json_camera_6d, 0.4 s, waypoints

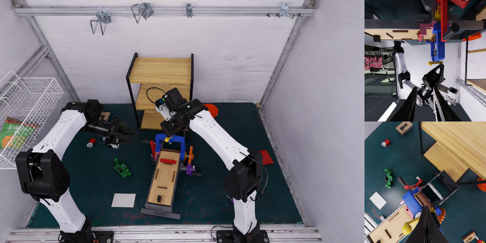R -58 32 817, -36 28 89, 75 -48 45, 0. L -201 60 763, 92 30 26, 8 -78 62, 31. Camera 873, 0 -66 -75
{"right": {"position": [-0.058, 0.032, 0.817], "rotation": [-0.552, -0.833, 0.035, 0.752, -0.479, 0.452], "gripper": 0.000}, "left": {"position": [-0.201, 0.060, 0.763], "rotation": [-0.382, 0.546, 0.746, 0.082, -0.784, 0.615], "gripper": 0.031}}

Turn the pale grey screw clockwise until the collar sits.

{"right": {"position": [-0.074, 0.006, 0.796], "rotation": [-0.533, -0.846, -0.019, 0.745, -0.479, 0.464], "gripper": 0.000}, "left": {"position": [-0.201, 0.060, 0.763], "rotation": [-0.383, 0.546, 0.746, 0.082, -0.784, 0.616], "gripper": 0.032}}
